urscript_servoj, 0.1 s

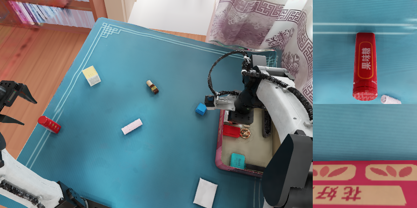R joints 10 128 101 -63 0 -85, 423 -154 34, 0 0 -100, 100 9 0, 48. L joints 55 113 97 -92 13 -34, 203 455 132, 1 -37 -93, 100 2 1, 67. Camera 94 18 699, 40 13 -91, 30 -95 0
servoj([0.1757, 2.2386, 1.7669, -1.0989, 0.0018, -1.4778]) # right
rq_move(126) # right
servoj([0.9608, 1.9690, 1.6859, -1.6016, 0.2269, -0.5920]) # left
rq_move(72) # left

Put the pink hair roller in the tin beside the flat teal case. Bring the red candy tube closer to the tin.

servoj([0.1761, 2.2077, 1.8645, -1.2304, 0.0015, -1.4761]) # right
rq_move(70) # left
